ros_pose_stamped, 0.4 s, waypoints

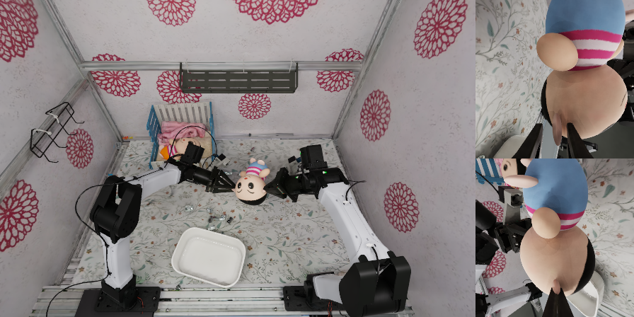R 285 -158 237, 29 71 -64, -22 -60 -77, 1. L 332 -35 170, -24 -93 -28, -15 -25 96, 25. Camera -129 -67 889, 64 1 -77, 0 -100 -2
right_pose: {position: {x: 0.2855, y: -0.1575, z: 0.2366}, orientation: {x: -0.891, y: 0.163, z: -0.089, w: 0.415}}
right_gripper: {position: 0.0014}
left_pose: {position: {x: 0.3319, y: -0.0354, z: 0.1701}, orientation: {x: 0.789, y: -0.134, z: -0.052, w: 0.598}}
left_gripper: {position: 0.0250}

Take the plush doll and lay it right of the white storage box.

right_pose: {position: {x: 0.2855, y: -0.1564, z: 0.2370}, orientation: {x: -0.891, y: 0.159, z: -0.089, w: 0.416}}
right_gripper: {position: 0.0000}
left_pose: {position: {x: 0.3366, y: -0.0119, z: 0.1735}, orientation: {x: 0.788, y: -0.140, z: -0.052, w: 0.597}}
left_gripper: {position: 0.0359}
